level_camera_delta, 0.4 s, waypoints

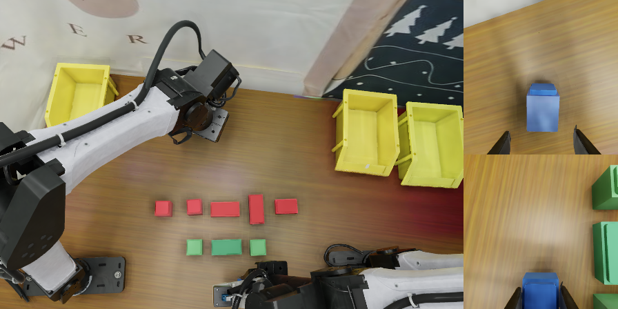R 38 685 -77, -51 86 -1, -2 0 100, 31. L -50 674 263, 10 97 23, 91 0 -41, 53. Camera 728, 1 96 27, 100 -1 0

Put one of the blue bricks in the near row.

R497514498499499499469 L500518501500501499501
